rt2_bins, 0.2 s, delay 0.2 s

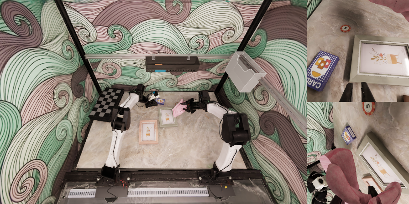R 468 -164 133, 44 66 -60, -60 -28 -75, 29. L 525 40 91, 10 -81 -58, -99 -13 1, 13. Camera -129 69 885, 65 -1 -76, -1 -100 0

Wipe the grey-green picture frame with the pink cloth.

0 132 129 127 139 127 120 255 128 128 128 128 128 128 221
